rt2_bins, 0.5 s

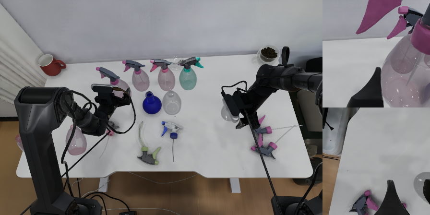R 304 -201 156, -15 24 -96, 97 23 -10, 41. L 467 244 143, 90 -19 -40, -18 -98 7, 75. Camera 2 -1 850, 47 9 -88, 0 -100 -10

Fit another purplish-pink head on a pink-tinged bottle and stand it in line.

0 111 83 114 93 126 158 151 168 156 108 134 125 176 164
